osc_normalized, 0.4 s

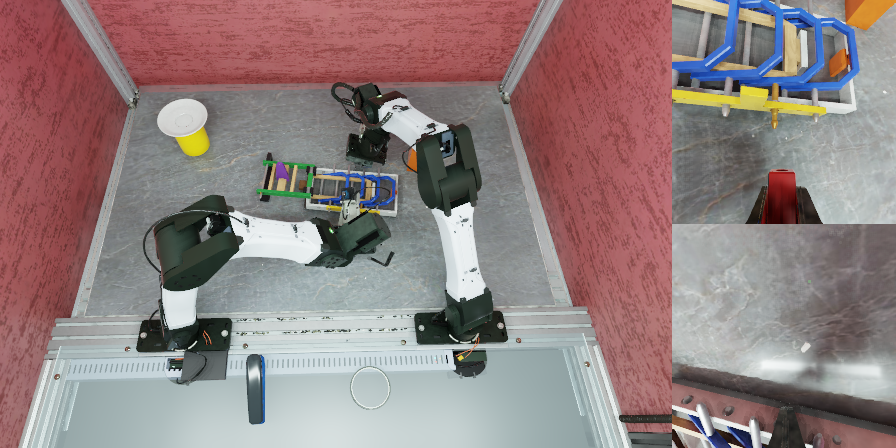R 431 -96 30, 3 26 -97, -13 -96 -26, 0. L 226 -90 57, 61 -28 -74, -11 -95 28, 17. Camera -195 -17 917, 46 -2 -89, -3 -100 0

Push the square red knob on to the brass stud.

[0.000, 0.000, 0.000, 0.000, 0.000, 0.000, 1.00, 0.066, -0.002, -0.033, 0.000, 0.000, 0.000, 1.00]
